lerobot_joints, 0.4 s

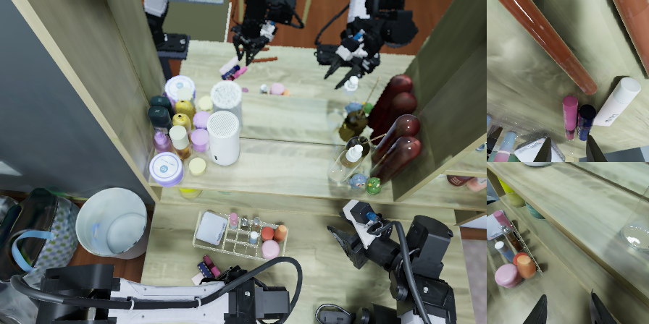R joints -11 38 24 -34 -47 -38, 210 -225 152, 59 63 -51, 73 -68 0, 37. L joints -85 108 71 -62 -16 53, 76 17 53, 26 16 -95, -65 75 -5, 28. Camera 16 -23 896, 40 2 -92, 8 -100 1
{"right_j1.pos": -10.9, "right_j2.pos": 38.3, "right_j3.pos": 24.2, "right_j4.pos": -34.1, "right_j5.pos": -46.6, "right_j6.pos": -38.5, "right_grip.pos": 40, "left_j1.pos": -84.7, "left_j2.pos": 107.7, "left_j3.pos": 71.3, "left_j4.pos": -62.4, "left_j5.pos": -15.6, "left_j6.pos": 53.1, "left_grip.pos": 31}

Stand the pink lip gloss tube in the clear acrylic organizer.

{"right_j1.pos": -10.9, "right_j2.pos": 38.3, "right_j3.pos": 24.2, "right_j4.pos": -34.1, "right_j5.pos": -46.6, "right_j6.pos": -38.5, "right_grip.pos": 40, "left_j1.pos": -84.5, "left_j2.pos": 110.7, "left_j3.pos": 70.9, "left_j4.pos": -60.5, "left_j5.pos": -15.5, "left_j6.pos": 52.8, "left_grip.pos": 30}
